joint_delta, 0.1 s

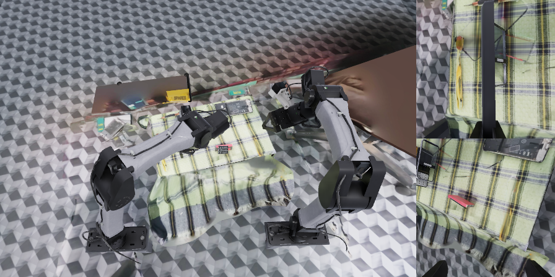R joints -3 93 84 -67 -29 -24, 340 -240 199, 22 48 -85, 45 -82 -35, 75. L joints -52 113 99 -75 -30 -63, 303 66 152, 40 31 -86, 25 -94 -23, 10. Camera -103 -17 950, 46 0 -89, -3 -100 -2

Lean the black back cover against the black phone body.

R469413428505575401501 L499488391511456486490
